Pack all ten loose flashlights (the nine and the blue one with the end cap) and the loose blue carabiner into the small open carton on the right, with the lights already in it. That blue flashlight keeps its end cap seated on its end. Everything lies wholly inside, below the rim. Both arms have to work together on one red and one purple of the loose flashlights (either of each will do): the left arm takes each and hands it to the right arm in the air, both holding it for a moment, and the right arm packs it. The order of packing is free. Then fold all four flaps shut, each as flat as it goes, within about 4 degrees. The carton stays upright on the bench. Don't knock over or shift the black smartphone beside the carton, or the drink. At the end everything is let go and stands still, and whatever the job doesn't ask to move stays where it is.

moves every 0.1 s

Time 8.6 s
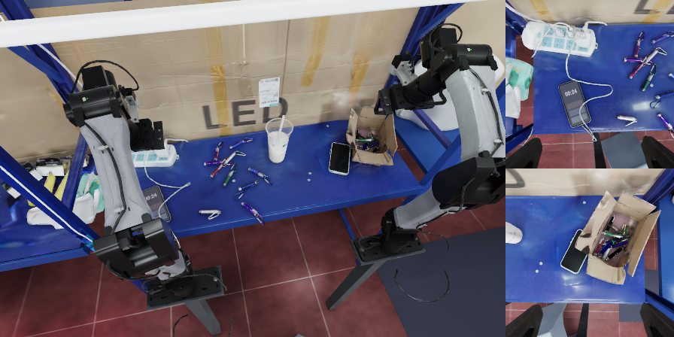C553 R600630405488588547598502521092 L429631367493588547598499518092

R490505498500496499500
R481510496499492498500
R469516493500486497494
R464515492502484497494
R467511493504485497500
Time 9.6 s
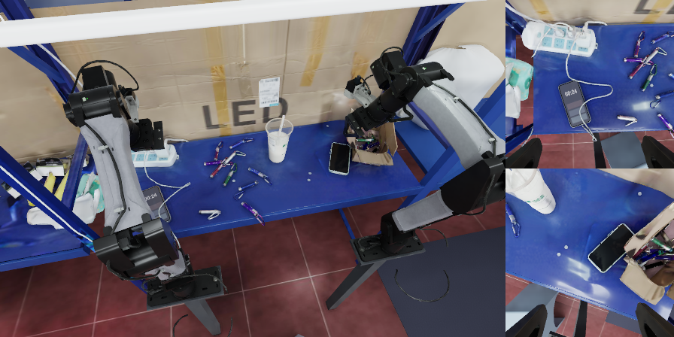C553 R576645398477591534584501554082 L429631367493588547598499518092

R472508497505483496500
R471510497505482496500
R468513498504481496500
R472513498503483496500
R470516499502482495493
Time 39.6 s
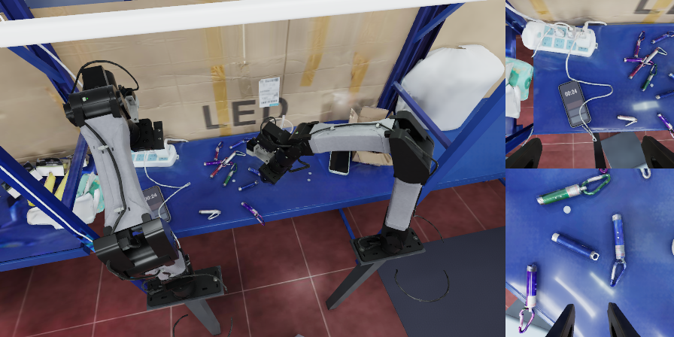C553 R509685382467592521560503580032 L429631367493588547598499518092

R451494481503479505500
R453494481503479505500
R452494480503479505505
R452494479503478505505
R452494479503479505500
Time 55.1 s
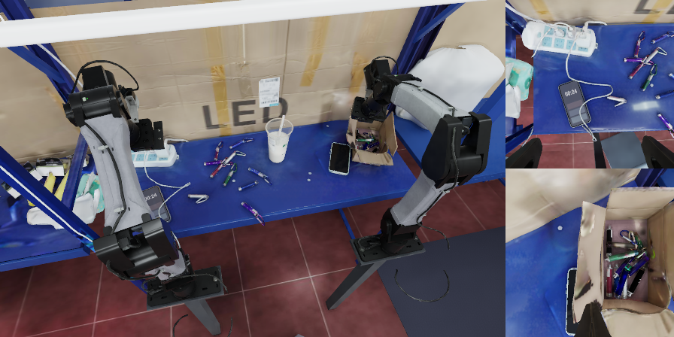C553 R592664430504587548597508477000 L429631367493588547598499518092

R467513460489501500500
R475512465490501499500
R477513466491500498514
R476516466492498498506
R468517464492495497500
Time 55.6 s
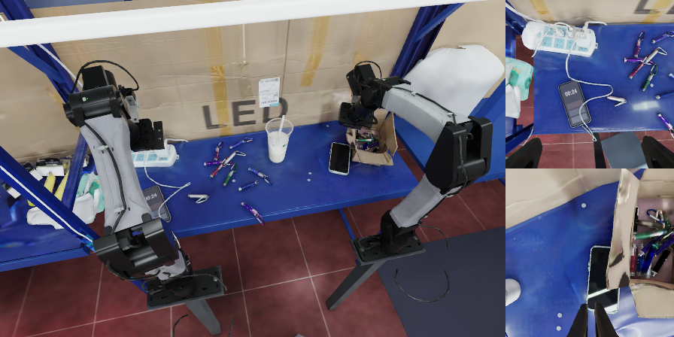C553 R578663421498589546598511484005 L429631367493588547598499518092

R476515469492496497500
R476516472494494496505
R475519472495491496505
R469520471496488496500
R466519473498485496500
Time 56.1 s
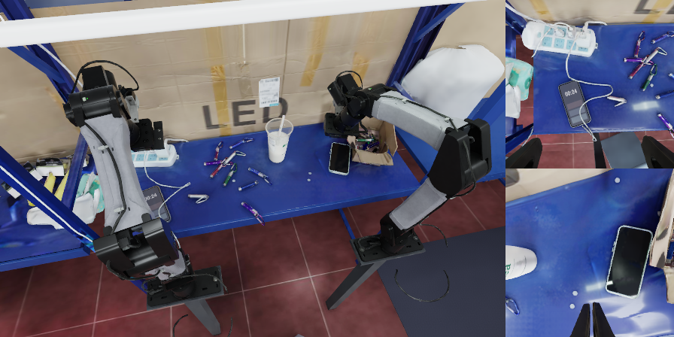C553 R565666412492590542599510498004 L429631367493588547598499518092

R464517478500484497500
R466515481500485498500
R464514482501483498506
R462515482501481498506
R465517482501482498500
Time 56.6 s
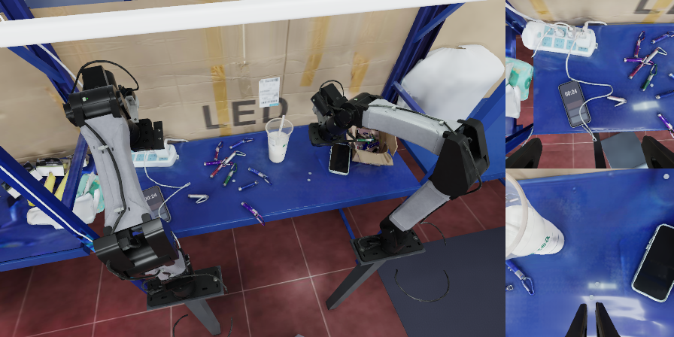C553 R550667406482589543598511519010 L429631367493588547598499518092

R463519481500480498500
R462521481500479497500
R464522483500481497500
R462525482499480496506
R461528481499479496506
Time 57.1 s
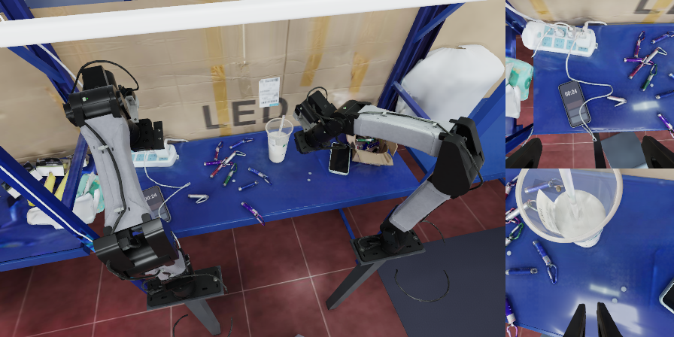C553 R537668400471587541590511541014 L429631367493588547598499518092

R465527482499481496500
R462526481500480496500
R460525481500479497500
R463525482500480496500
R460522482500479497506
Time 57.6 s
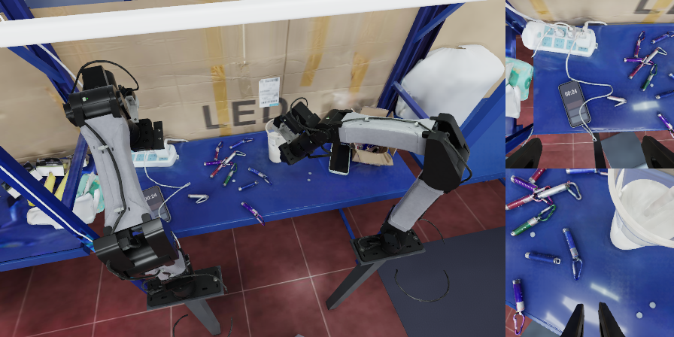C553 R524673393464587534578509561017 L429631367493588547598499518092

R457518483502478498506
R459515485502480499500
R456515483502479500500
R455516482502479499500
R458516483501480499500
